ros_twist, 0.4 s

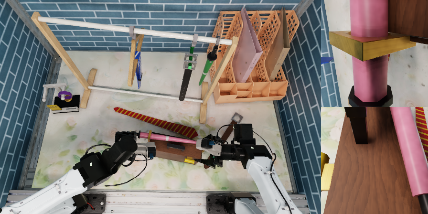R 197 -166 128, 12 82 -56, 99 -16 -3, 68. L 249 89 169, 69 -25 -68, -68 8 -73, 13. Camera 53 -17 922, 38 0 -92, 1 -100 0

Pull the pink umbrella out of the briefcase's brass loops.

right_twist: {linear: {x: -0.001, y: 0.000, z: 0.001}, angular: {x: 0.01, y: 0.01, z: 0.00}}
right_gripper: {position: 0.027}
left_twist: {linear: {x: -0.003, y: 0.043, z: -0.003}, angular: {x: 0.00, y: 0.03, z: -0.11}}
left_gripper: {position: 0.000}
